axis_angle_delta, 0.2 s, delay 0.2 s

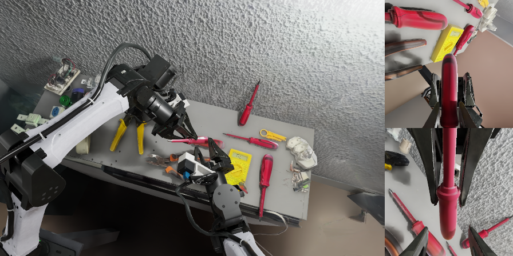R 405 -43 119, 83 53 -16, 48 -55 68, 48. L 407 -2 151, -20 -80 -57, 44 -59 68, 21. Camera 216 -70 750, 34 11 -93, 31 -95 0

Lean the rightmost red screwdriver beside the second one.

right position: 1.2 0.6 -0.5; rotation: 0.03 0.67 -0.74 1.8; gripper: 4.8
left gripper: 0.0
